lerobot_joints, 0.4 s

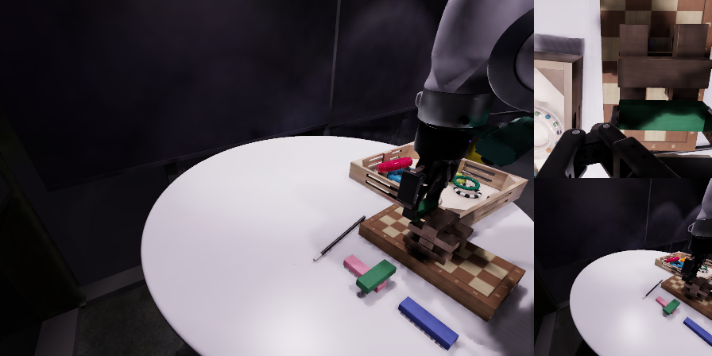R joints 21 2 -5 -137 -2 139 14, 476 134 88, 0 0 -100, -10 100 0, 74. Camera 257 557 387, 78 -38 -49, -46 -89 -4
{"j1.pos": 20.7, "j2.pos": 2.5, "j3.pos": -5.0, "j4.pos": -137.3, "j5.pos": -2.1, "j6.pos": 138.8, "j7.pos": 14.2, "grip.pos": 84}

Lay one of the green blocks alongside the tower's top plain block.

{"j1.pos": 20.8, "j2.pos": 1.3, "j3.pos": -4.8, "j4.pos": -139.3, "j5.pos": -2.2, "j6.pos": 139.7, "j7.pos": 14.1, "grip.pos": 55}
